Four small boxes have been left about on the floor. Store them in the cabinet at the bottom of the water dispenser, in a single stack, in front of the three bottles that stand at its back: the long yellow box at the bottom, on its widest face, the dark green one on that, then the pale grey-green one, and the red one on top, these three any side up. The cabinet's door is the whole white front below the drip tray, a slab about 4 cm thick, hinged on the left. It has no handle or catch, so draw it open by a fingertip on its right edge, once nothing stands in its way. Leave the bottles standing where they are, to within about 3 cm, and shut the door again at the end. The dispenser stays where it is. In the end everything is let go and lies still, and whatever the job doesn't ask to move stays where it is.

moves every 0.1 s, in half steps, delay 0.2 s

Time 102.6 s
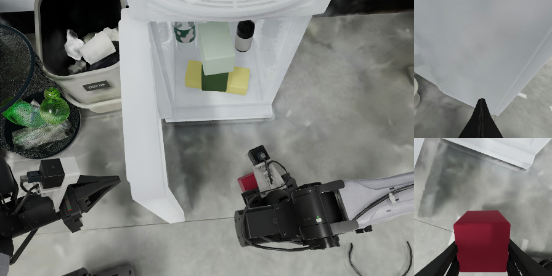C569 R528659280483587546592498539060 L458626278587524543546488412000

R449416594561500536490
R452410588562502536490
R453402586562504538490
R458396582562504538490
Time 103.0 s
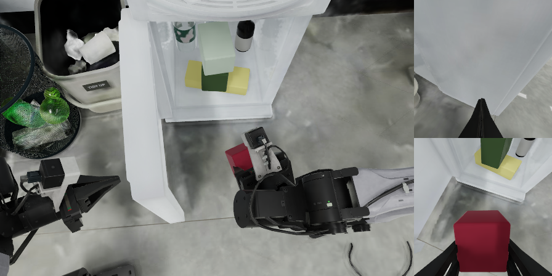C569 R521649294468568566591502542060 L458626278587524543546488412000

R463388579561506540490
R467384572561508540490
R471378567559508540490
R472376561559508542490
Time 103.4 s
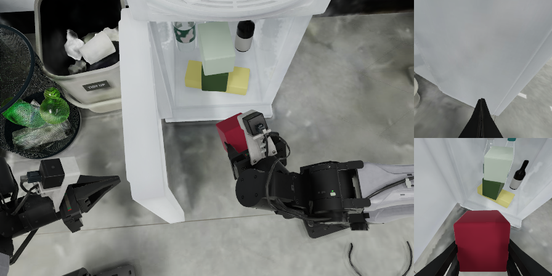C569 R516639305461546580590500544060 L458626278587524543546488412000

R477374558556508543490
R480374550554504544490
R479376544554502544490
R484378535554498544490
